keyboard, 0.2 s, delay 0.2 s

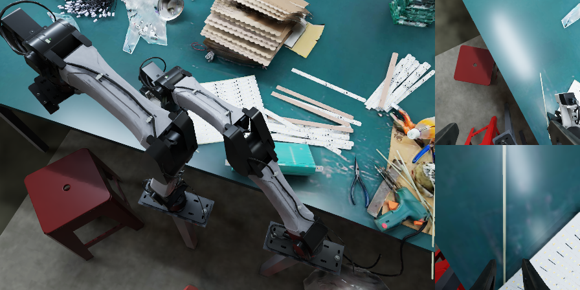R -136 834 504, -14 98 15, 64 -3 77, 30. L -329 582 439, -30 88 36, 74 -2 67, 92. Camera 885, 1 89 45, 100 -1 0

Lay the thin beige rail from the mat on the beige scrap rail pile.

R> a5 f9 j1
